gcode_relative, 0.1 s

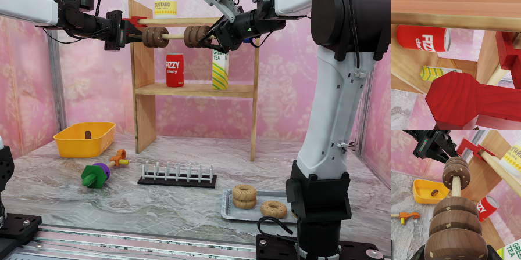R 349 -82 377, 47 86 -21, 80 -31 51, 55. L 427 125 378, 76 -63 -16, 16 -6 99, 13. Camera -508 -185 358, 96 15 -25, 16 -99 0

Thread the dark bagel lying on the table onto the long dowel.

T1 G91 G1 X0.0 Y0.0 Z0.0 A0.0 B0.0 C0.0 S46.5
T2 G91 G1 X0.0 Y0.0 Z0.0 A0.0 B0.0 C0.0 S0.0
